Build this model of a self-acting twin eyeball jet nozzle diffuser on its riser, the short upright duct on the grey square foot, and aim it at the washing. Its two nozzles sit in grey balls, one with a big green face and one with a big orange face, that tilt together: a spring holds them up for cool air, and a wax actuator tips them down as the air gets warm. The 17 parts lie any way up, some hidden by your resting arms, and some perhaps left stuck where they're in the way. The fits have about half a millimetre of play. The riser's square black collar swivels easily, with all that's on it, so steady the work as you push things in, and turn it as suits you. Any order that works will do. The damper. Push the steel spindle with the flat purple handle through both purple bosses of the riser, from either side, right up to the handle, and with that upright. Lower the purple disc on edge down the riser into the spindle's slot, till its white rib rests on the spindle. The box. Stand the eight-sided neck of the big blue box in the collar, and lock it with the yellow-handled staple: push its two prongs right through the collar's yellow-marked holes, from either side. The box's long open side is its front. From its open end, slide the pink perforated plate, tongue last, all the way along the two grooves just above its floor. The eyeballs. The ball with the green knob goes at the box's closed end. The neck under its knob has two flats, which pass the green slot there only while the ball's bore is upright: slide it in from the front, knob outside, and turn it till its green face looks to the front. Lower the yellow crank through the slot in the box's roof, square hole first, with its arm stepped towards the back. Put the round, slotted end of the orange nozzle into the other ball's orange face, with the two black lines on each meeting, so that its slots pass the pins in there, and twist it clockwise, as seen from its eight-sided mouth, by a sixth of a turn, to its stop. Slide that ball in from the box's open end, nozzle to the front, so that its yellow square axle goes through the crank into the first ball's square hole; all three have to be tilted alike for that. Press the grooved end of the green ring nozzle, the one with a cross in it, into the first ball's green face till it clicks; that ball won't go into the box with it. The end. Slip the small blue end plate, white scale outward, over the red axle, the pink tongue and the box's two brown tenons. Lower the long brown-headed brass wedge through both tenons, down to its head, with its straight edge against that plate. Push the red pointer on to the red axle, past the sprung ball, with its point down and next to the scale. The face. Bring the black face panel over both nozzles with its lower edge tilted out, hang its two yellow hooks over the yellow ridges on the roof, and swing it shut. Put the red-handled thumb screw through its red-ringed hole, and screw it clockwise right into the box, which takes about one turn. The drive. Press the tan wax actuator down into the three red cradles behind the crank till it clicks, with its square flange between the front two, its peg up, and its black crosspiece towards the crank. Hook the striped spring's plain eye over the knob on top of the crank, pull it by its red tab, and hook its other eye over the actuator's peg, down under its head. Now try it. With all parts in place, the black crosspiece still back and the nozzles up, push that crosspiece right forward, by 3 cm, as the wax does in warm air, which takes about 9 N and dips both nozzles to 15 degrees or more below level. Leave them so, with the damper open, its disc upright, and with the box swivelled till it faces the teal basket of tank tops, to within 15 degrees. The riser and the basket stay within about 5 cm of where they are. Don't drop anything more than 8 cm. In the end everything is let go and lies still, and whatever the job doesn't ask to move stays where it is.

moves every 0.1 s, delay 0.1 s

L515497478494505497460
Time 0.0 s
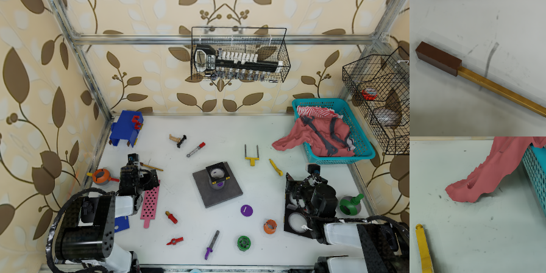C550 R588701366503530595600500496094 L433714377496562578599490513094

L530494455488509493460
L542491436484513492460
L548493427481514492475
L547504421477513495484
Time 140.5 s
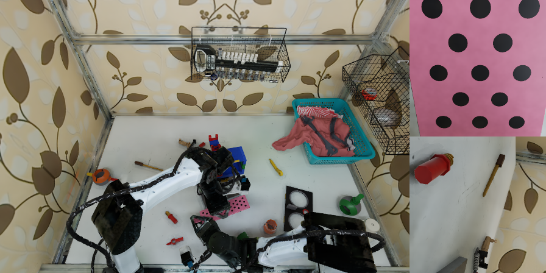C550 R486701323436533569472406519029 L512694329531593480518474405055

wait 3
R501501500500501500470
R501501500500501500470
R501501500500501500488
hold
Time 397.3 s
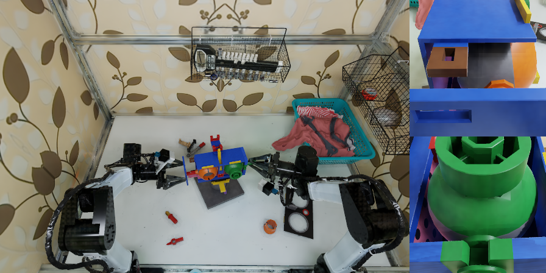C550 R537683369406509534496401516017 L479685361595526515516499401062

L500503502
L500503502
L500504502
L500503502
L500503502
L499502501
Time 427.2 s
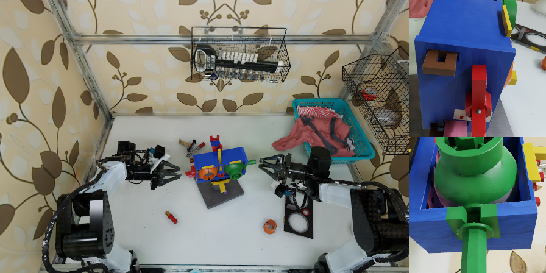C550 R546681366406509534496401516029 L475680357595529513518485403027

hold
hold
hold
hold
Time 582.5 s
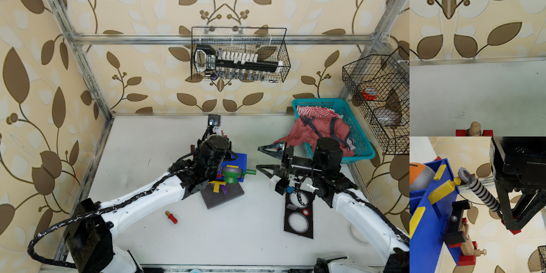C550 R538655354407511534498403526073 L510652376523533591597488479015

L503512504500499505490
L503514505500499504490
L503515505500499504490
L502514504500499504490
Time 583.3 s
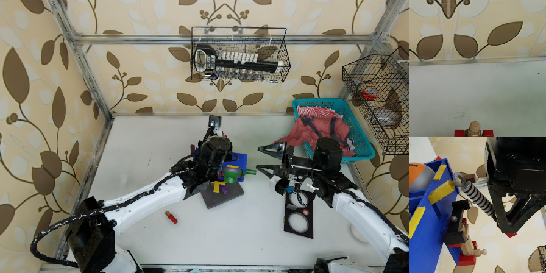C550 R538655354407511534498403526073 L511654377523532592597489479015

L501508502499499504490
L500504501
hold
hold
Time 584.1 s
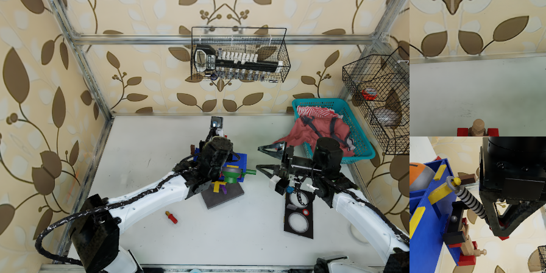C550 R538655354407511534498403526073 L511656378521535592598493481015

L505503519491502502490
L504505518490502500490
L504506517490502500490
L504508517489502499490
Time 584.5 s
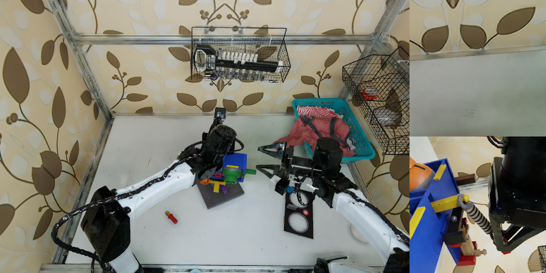C550 R538655354407511534498403526073 L513656385519542589598495481015

L504510516489502499490
L504509514489502499490
L502508512489501499490
L501505511492500498490
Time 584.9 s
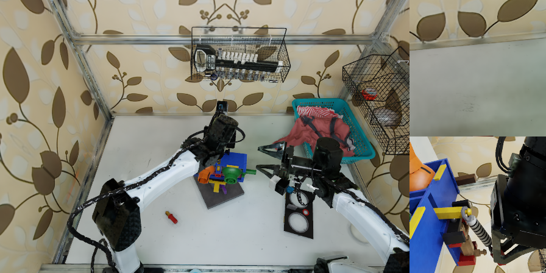C550 R538655354407511534498403526073 L514659390519550584598495481015

L500502510493500497490
L500501507495500497490
L500500505497499497490
L499499503498499497490
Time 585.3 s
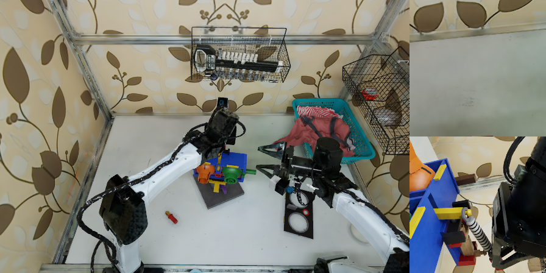C550 R538655354407511534498403526073 L514660392519555581598495481015

L499498503499499497490
L500498504499499497490
L500498504500499496490
L500497504500499496490
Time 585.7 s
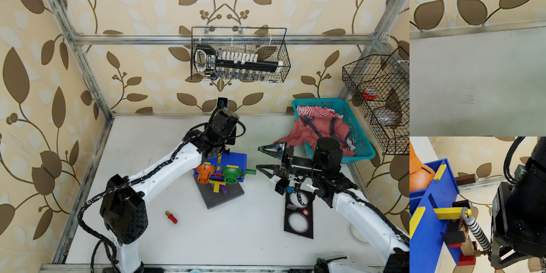C550 R538655354407511534498403526073 L514660392519556581598495481015

L500497503500500497490
L500497502
L501497502
L501497502
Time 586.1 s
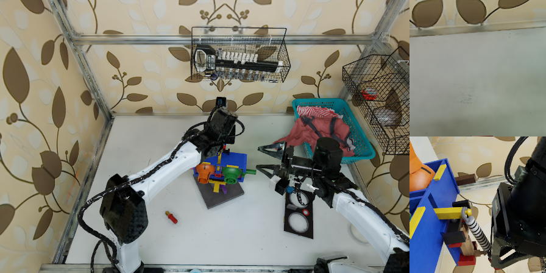C550 R538655354407511534498403526073 L514660393520557580598493481015

L501497502
L501497501
L501497501
L501497501
L501498501
L501498501
L500498500
hold
hold
L501499499
L501500497
L501500497
L501500497
L501500497
L501500497
L501500498
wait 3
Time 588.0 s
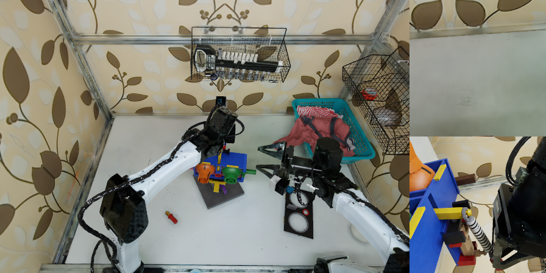C550 R538655354407511534498403526073 L514660393520556581598492481015

L499501498
L499501498
L499502498
L499502497
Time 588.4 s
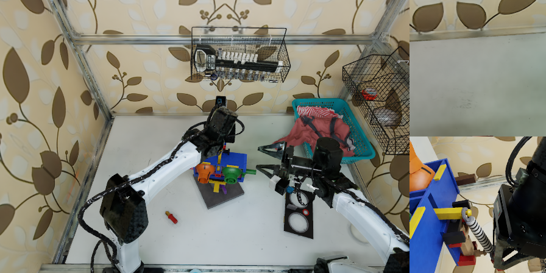C550 R538655354407511534498403526073 L514659394519555581598492482015

L499502497
L499501498
L499501498
hold
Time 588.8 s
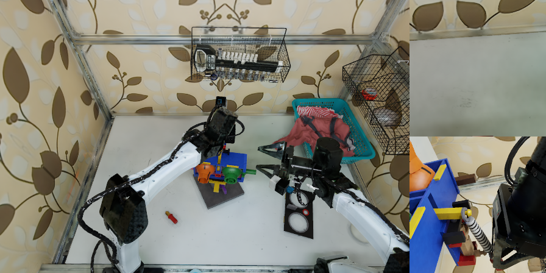C550 R538655354407511534498403526073 L514660393519555581598492482015

hold
L499502498497500501490
L499503498496501502490
L499503498496501502490
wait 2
L501499501
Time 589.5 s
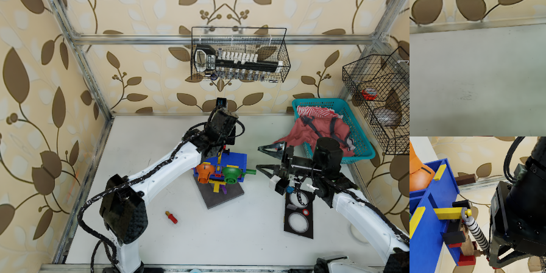C550 R538655354407511534498403526073 L514661392519558579598493481015

L501498502
L501498502
L502499503
L502499503
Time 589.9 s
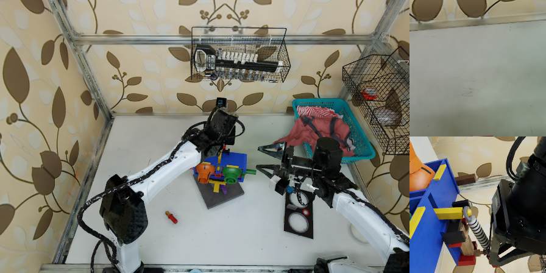C550 R538655354407511534498403526073 L514661391519559579598494481015

L502499503
L502499503
L502499503
L502499502
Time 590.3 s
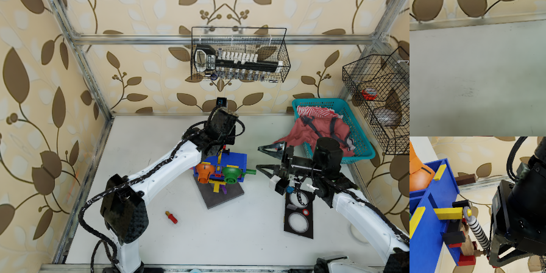C550 R538655354407511534498403526073 L514661392519559578598494481015

L502499501
L502499501
L502499501
L502499501
L502499501
hold
L501501501499500499490
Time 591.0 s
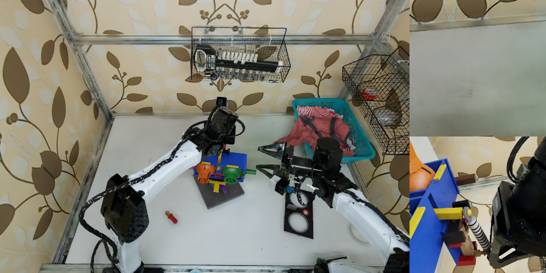C550 R538655354407511534498403526073 L514661392519559579598493481015

L501503501497500500490
L501505501495500500490
L501507499493500501490
L501509496491500501490
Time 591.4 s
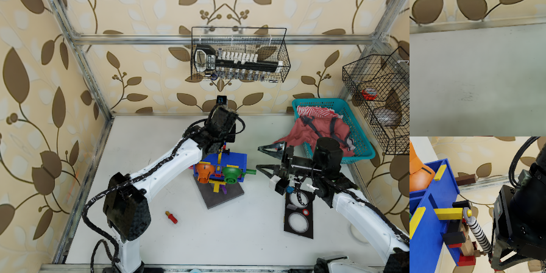C550 R538655354407511534498403526073 L514661394519559578598493482015

L500509495490500500490
L500509495490499500490
L501509495490499499490
L501509494492499499490
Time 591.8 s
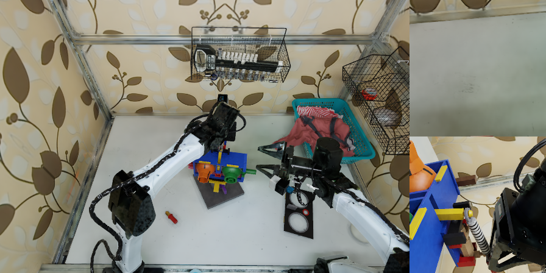C550 R538655354407511534498403526073 L514662394518565574598494482015

L501509494494499498490
L500508494495499498490
L501508495495499498490
L501508494495499498490
L501508495495499498490
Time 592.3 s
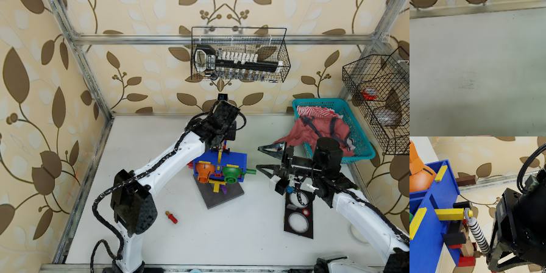C550 R538655354407511534498403526073 L514662394517566573598494482015

L501508495496500499490
L501508495496500500490
L500508496497500501490
L500508496497500501490
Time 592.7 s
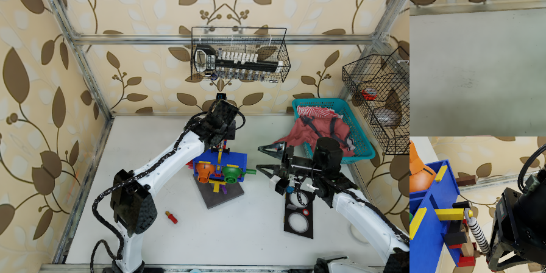C550 R538655354407511534498403526073 L514662394518567572598492484015

L501507497497501501490
L501507499497501501490
L499507498497501501490
L497507496
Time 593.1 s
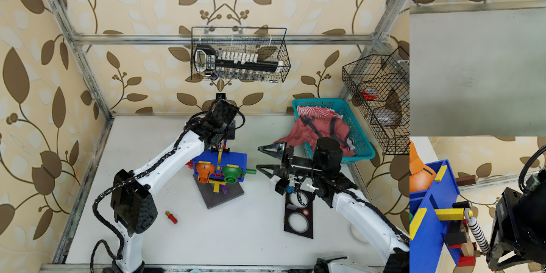C550 R538655354407511534498403526073 L514662394518567572598491484015

L499507495
L500507493
L502507494
L503507496
L502507498
L501507499
L501507498
L500507496
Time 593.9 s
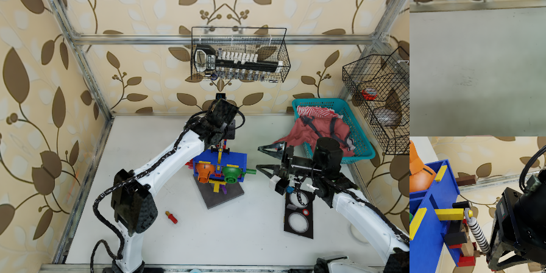C550 R538655354407511534498403526073 L514662394518568572598491484015

L501507496
L501507496
L500507496
L500507496
L500507496
L500507496
L501507496
L500507496
L500504496503501501490
L500500496507501501490
L499497496511501501490
L498494497513501502490
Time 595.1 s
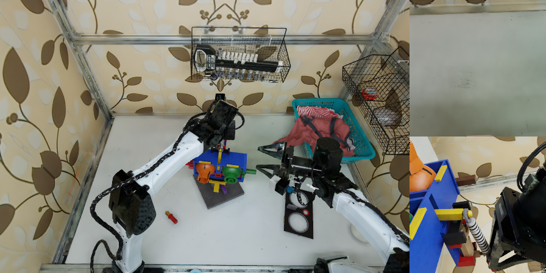C550 R538655354407511534498403526073 L514662394519565573598489484015

L497492499514500502490
L497490503514500503490
L497489506512499502490
L496488505510499503490
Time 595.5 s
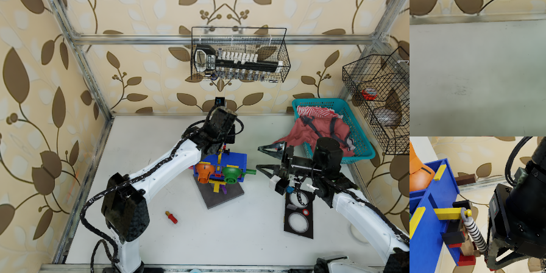C550 R538655354407511534498403526073 L514662393521560577598488482015

L496489503509499503490
L496490502508499503490
L496490502507499503490
L496490502507499503490
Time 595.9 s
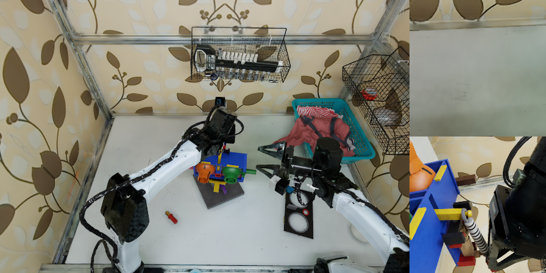C550 R538655354407511534498403526073 L514661393521558579598489482015

L496490502507499503490
L496491502506499502490
L496492502504499502490
L496494501
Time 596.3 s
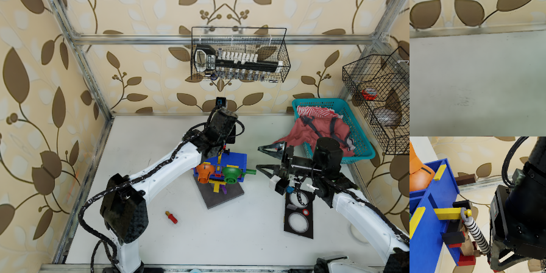C550 R538655354407511534498403526073 L514661393520555581598491482015

L496495501
L496495501
L496495501
L496495501
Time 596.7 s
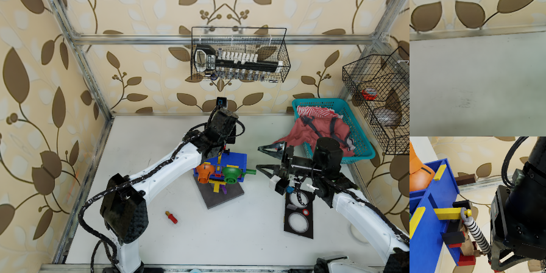C550 R538655354407511534498403526073 L514660393520555581598492482015

L497496500
L497496500
L498496500
L498496500
L499497499
L500498499
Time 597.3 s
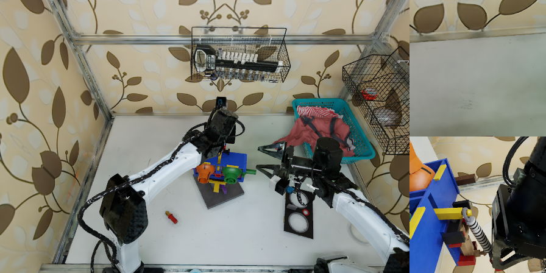C550 R538655354407511534498403526073 L514660393519554582598493482015

L500498499
hold
L500498499
hold
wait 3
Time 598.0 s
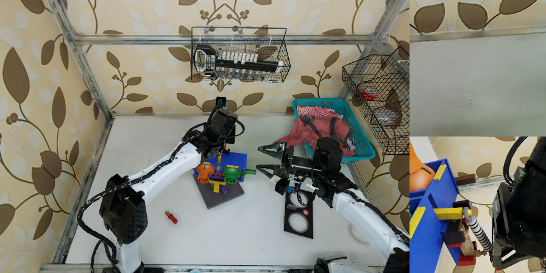C550 R538655354407511534498403526073 L514660393519554582598493482015

hold
L502500499499501499490
L503501497497502499490
L503501497497502499490
L503501498498502499490
L503500499
L503499500
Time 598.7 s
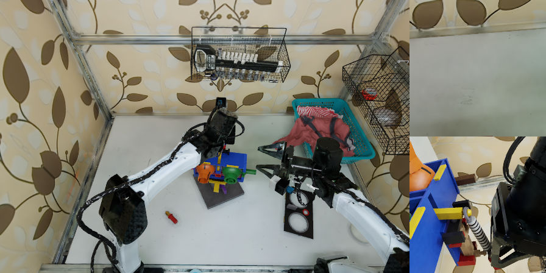C550 R538655354407511534498403526073 L514660393519556581598493481015

L503499500
L503499500
L503499500
L502498500
L502498501
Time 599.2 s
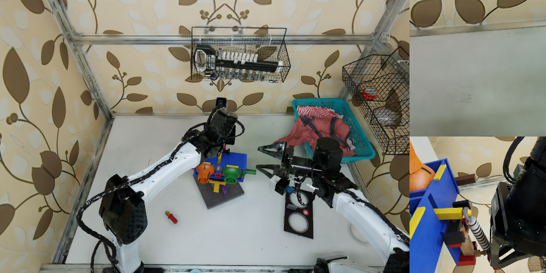C550 R538655354407511534498403526073 L514661392520557580598493481015

L502498501
L502498501
L502497502
L502498502
L502498502
L502497502
L502498502
L501498502
L501498502
L501498502
L501498501
L501499501
L501498501
L501499501
L501499501
L501499501
L502499502
L503499502500499499490
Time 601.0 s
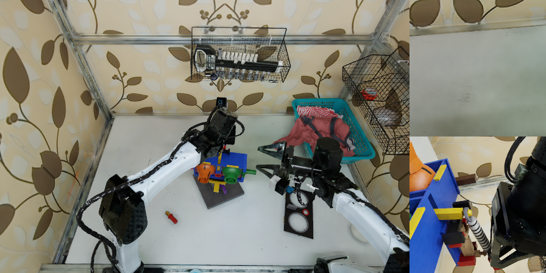C550 R538655354407511534498403526073 L514660392521557580598492480014

L503499502
L502499501
hold
hold
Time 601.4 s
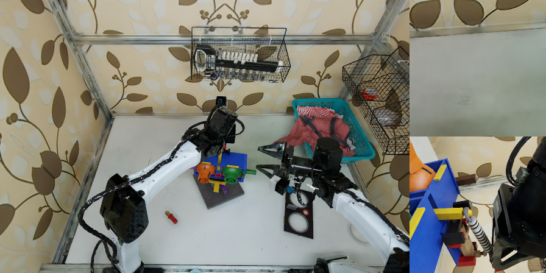C550 R538655354407511534498403526073 L514660393520556580598492481014

L500502499498499500490
L500504499496499501490
L500506499494499501490
L500507498493499501490
L501508496492500501490
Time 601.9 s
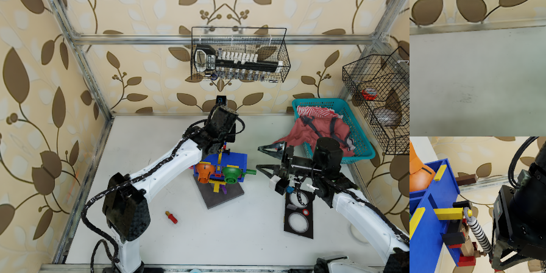C550 R538655354407511534498403526073 L514660394519559579598492482014

L501509496492500501490
L501510496491500501490
L501511496491501501490
L502512495491501501490
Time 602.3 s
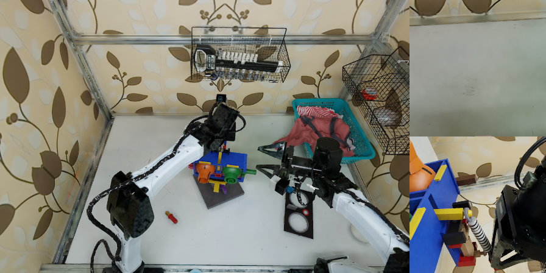C550 R538655354407511534498403526073 L515659394518562576598491484013

L500521494489501504487
L499521493490501504487
L498520493491501503487
L498519492493501503490
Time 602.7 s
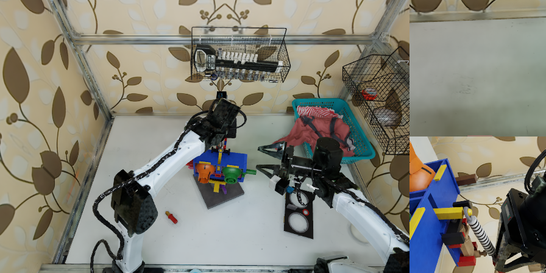C550 R538655354407511534498403526073 L515659395518565574598491485013

L499518493493501503490
L499518493493502503490
L499518493493502503490
L499517492494502503490
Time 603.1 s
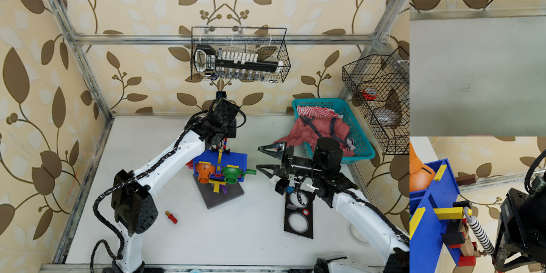C550 R538655354407511534498403526073 L514660395518565574598490485013

L499517493494501504490
L499516493495501504490
L499515493495501503490
L499515494495501503490
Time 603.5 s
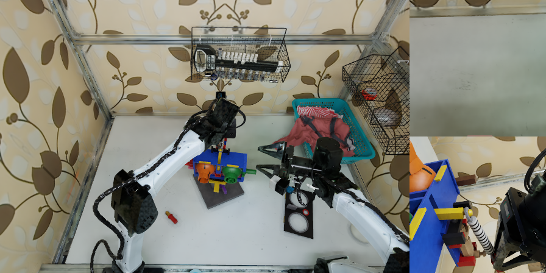C550 R538655354407511534498403526073 L514660394518566573598490485013

L500513495496501503490
L500507501
L499506502
L499506502
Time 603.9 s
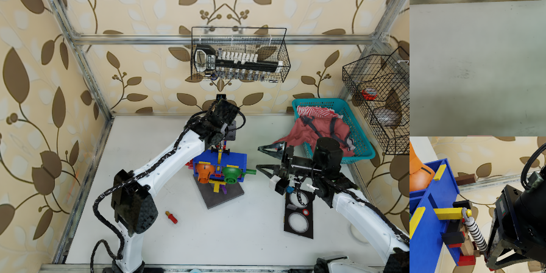C550 R538655354407511534498403526073 L514662392518569570598490484013

L499505502
L500505501
L500505501
L500505501
L500505501
L500505502
L500504504
L499504502
L497504501
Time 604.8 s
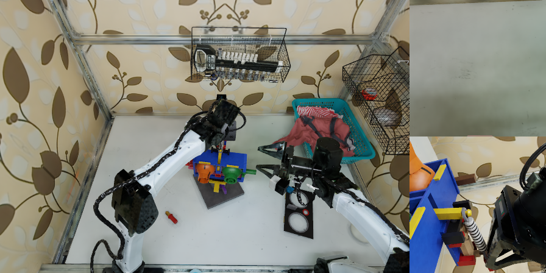C550 R538655354407511534498403526073 L514663393518569570598491484013

L498503499
L499503497
L501501498
L502500500
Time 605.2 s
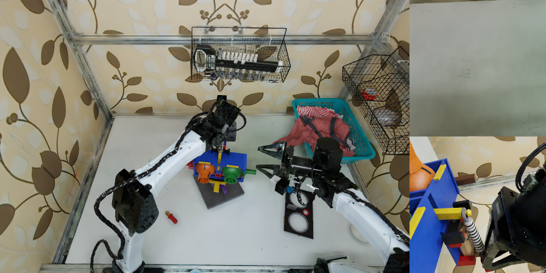C550 R538655354407511534498403526073 L514664393517570570598491484013

L501500502
L500500503
L499500502
L499500500
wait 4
L500500500500500500514
L500501500500500500510
L500500500500500500508
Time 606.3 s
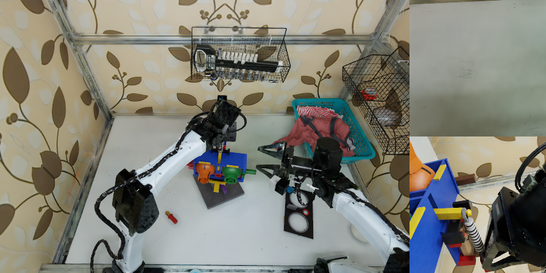C550 R538655354407511534498403526073 L515665393517570569598492484023

L498494500
L497490499
L497491499
L497491499
L497491499
L497491499
L497491499
L498491499
L498492499
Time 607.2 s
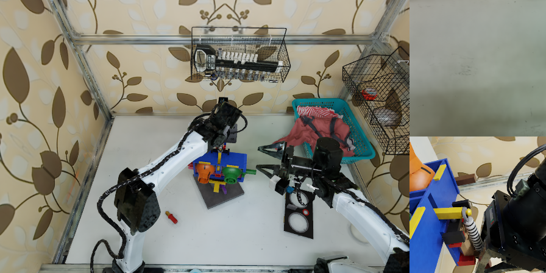C550 R538655354407511534498403526073 L515666393517571569598492484023

L498493499
L499496499
L499499500
hold
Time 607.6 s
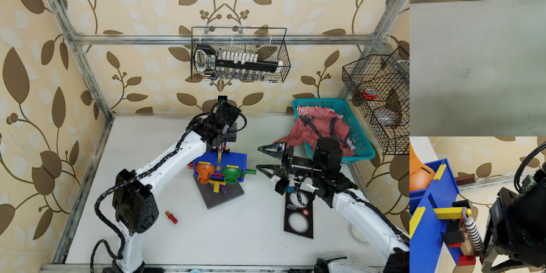C550 R538655354407511534498403526073 L515664392518570570598491484023

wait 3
L498494492
L496486484
L493480480
L493476478
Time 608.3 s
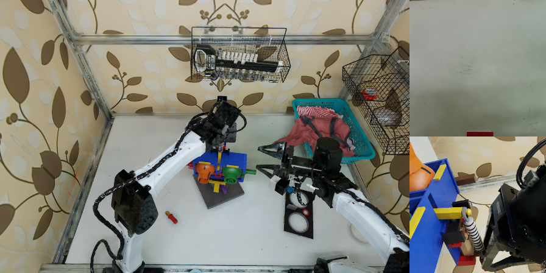C550 R538655354407511534498403526073 L514663390518570569598491484023

L493481484
L494489490500499502500
L496497496
L498498498
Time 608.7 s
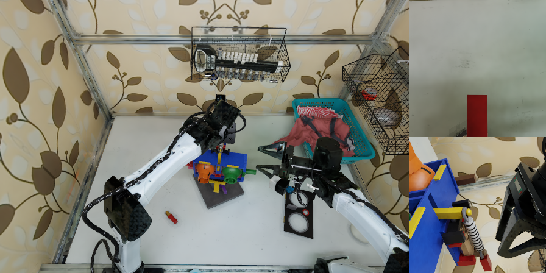C550 R538655354407511534498403526073 L513657385518570569598491483023

L500496500
L500495501
L501494502
L501494502
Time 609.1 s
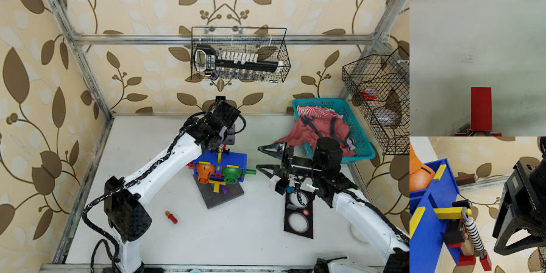C550 R538655354407511534498403526073 L512658384517571568598492483023

L501495502
L501498502
hold
hold
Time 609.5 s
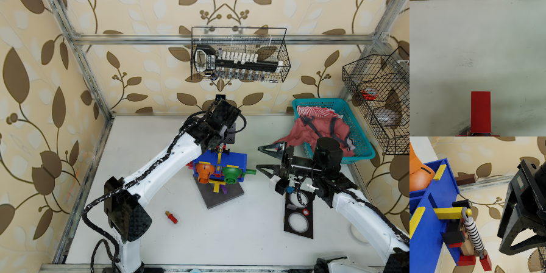C550 R538655354407511534498403526073 L512656385517570569598492484023

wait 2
L501502500
L499503487500500502505
L496504474500500504505
L493505462499500506500
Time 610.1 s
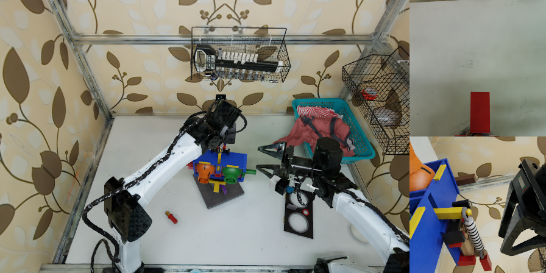C550 R538655354407511534498403526073 L513656384516570570598493484026

L489501457500500506500
L486505462500498505500
L484514468500498505500
L486525480499497505500
